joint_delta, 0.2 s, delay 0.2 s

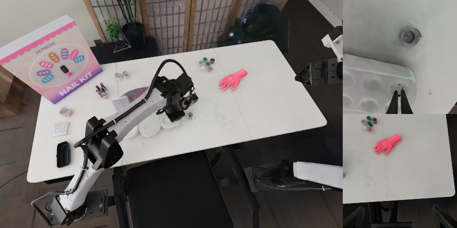R joints -14 76 100 -85 -6 -10, 269 -445 326, 49 0 -87, -2 -100 -1, 92. L joints -52 146 138 -74 3 17, 315 -20 65, 5 -15 -99, -94 -35 1, 3. Camera 14 39 724, 43 -6 -90, -14 -99 0

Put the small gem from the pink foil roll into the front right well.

L500489455532499500499
